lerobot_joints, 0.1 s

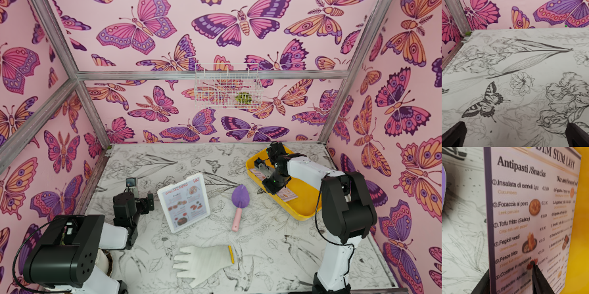R joints 13 108 76 -41 3 -25, 402 -221 67, 27 1 -96, 59 -79 16, 32. L joints -2 90 18 48 -10 1, 373 319 86, 90 14 -41, 12 -99 -8, 91. Camera -130 25 852, 70 -4 -71, -4 -100 2
{"right_j1.pos": 12.9, "right_j2.pos": 108.3, "right_j3.pos": 75.9, "right_j4.pos": -41.2, "right_j5.pos": 2.8, "right_j6.pos": -25.4, "right_grip.pos": 36, "left_j1.pos": -1.6, "left_j2.pos": 90.1, "left_j3.pos": 18.2, "left_j4.pos": 47.9, "left_j5.pos": -9.5, "left_j6.pos": 0.8, "left_grip.pos": 100}

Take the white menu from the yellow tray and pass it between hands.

{"right_j1.pos": 12.9, "right_j2.pos": 108.9, "right_j3.pos": 75.7, "right_j4.pos": -43.2, "right_j5.pos": 0.2, "right_j6.pos": -25.2, "right_grip.pos": 0, "left_j1.pos": -1.6, "left_j2.pos": 90.1, "left_j3.pos": 18.2, "left_j4.pos": 47.9, "left_j5.pos": -9.5, "left_j6.pos": 0.8, "left_grip.pos": 100}
